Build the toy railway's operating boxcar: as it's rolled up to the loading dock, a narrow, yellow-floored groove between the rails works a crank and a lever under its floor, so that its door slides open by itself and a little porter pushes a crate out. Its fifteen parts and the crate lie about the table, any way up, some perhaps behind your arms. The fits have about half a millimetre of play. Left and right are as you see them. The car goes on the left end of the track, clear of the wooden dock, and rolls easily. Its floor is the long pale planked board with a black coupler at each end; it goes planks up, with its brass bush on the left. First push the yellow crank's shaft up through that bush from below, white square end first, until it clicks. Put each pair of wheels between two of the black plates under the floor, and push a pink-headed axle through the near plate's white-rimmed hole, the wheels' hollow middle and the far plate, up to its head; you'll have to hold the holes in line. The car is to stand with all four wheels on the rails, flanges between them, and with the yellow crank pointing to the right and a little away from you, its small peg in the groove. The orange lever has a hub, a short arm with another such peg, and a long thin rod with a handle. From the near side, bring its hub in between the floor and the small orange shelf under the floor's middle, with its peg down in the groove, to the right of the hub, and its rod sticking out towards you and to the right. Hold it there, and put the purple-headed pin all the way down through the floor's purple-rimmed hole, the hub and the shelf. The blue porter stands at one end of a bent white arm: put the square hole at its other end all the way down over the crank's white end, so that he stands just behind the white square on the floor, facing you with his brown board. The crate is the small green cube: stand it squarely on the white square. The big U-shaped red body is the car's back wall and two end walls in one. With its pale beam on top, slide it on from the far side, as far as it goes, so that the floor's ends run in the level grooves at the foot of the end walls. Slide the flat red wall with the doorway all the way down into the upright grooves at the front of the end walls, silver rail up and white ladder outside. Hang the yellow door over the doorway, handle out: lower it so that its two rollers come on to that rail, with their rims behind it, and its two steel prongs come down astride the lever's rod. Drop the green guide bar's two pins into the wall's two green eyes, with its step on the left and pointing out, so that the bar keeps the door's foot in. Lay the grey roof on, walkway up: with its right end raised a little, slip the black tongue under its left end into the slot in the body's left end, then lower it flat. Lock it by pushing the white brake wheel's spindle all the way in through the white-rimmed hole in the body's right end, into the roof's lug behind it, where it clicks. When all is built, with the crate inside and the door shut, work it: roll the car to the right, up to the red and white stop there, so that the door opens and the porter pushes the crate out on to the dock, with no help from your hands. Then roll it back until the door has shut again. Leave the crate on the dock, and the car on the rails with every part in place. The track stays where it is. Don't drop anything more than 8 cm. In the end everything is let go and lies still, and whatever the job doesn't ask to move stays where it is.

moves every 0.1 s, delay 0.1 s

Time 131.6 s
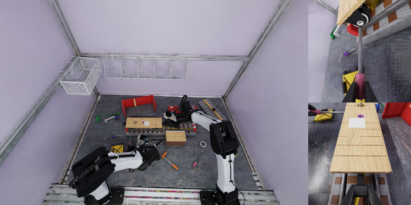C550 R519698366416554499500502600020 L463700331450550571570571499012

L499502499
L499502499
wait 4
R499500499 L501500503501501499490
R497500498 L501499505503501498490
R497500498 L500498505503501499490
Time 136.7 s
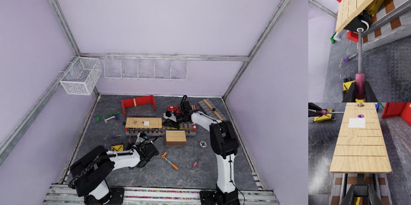C550 R519698366416554499501503600020 L462700336451548573569573498013

L502499503
L502499503
L502499503
L501499502
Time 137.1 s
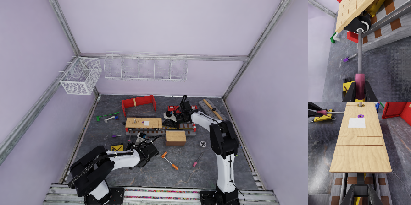C550 R519698366416554499501503600020 L462700336451548573569572499013

L501499502
L501499502
L501499501
hold
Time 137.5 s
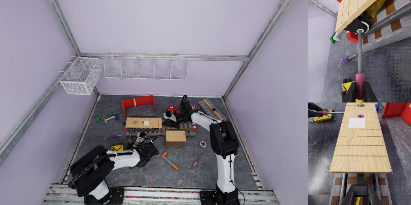C550 R519698366416554499501503600020 L462700336451548573570571499013

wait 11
L503499510501500499490
L504498519503500497490
L504498525503500497490
L503498527
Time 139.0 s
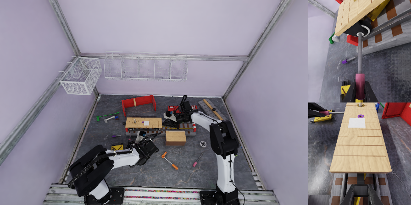C550 R519698366416554499501503600020 L462700339452550572572569500013

L503498527502501502490
L503498527501501503490
L502498526501501504490
L501498525501501504490
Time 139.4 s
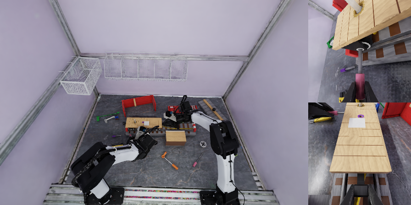C550 R519698366416554499501503600020 L463700346452551572573568500013

L501499521501501504490
L501499517501501503490
L501499514501501503490
L501499513
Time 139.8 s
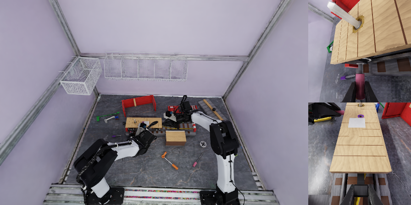C550 R519698366416554499501503600020 L463700351452550572572570499013

L501500512
L500500511
L501500509
L501500508
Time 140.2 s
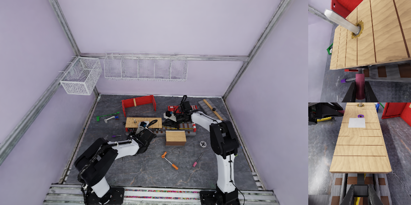C550 R519698366416554499501503600020 L463700353452550572571570498013

L501500508
L501500508
L501500508
L501500508
L501500508
L501500508
L501499508
L501499507502500500490
L501500509
L501500511502500501490
L501500511
L501500511
L501500511
L501500511
L501500511
L501500511
L501500511
L501500511
L501500509
L502499507
L501500509
L501500511
L501500511
L501500511
L501500511
L501500511
L501500511
L501500511
L501500511
L501500511
L501500503501499501490
L500500495
L501500494
L502500494
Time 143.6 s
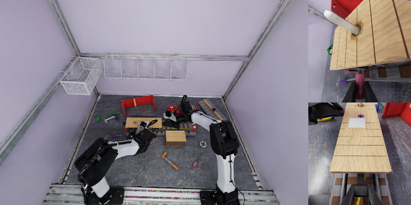C550 R519698366416554499501503600020 L463700353452550572571570498013

L501500494
L499500495
L499500495
L499500495501500503490
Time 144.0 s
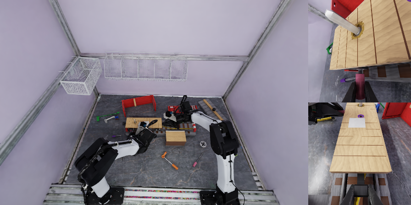C550 R519698366416554499500502600020 L463700353452550572572569499013

L499500495501500503490
L499500495501500503490
L499500496
L499500497
hold
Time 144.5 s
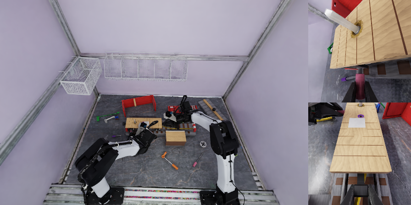C550 R519698365416554499500502600020 L463700352451549572570571499013

hold
hold
hold
hold
L500499504
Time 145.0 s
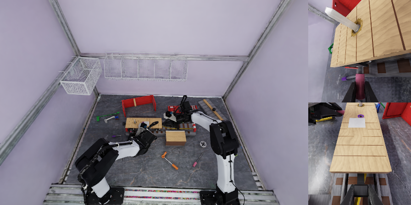C550 R519698365416554499500503600020 L463700352451549572570571499013

L500499507
L500499509
L501499510
L501500512
L500500512
L501500511
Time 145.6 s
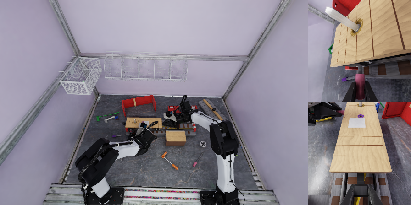C550 R519698366416554499501503600020 L463700352451548573570572499013

L501500510
L501500509
L501500509
L501500509
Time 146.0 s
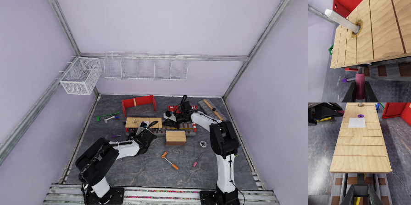C550 R519698366416554499501502600020 L463700353451548573570572499013

L501500508
L502500507
L502500506
L502500506
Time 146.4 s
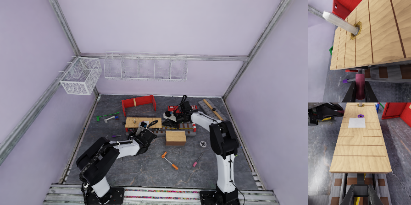C550 R518698366416554500501502600020 L462700353450548572569573499013

L503500506
L503500506
L502500499500500499490
L501501493499500500490
L502500492499500499490
L503500491500500498490
L502500492
L501500492
L501500492
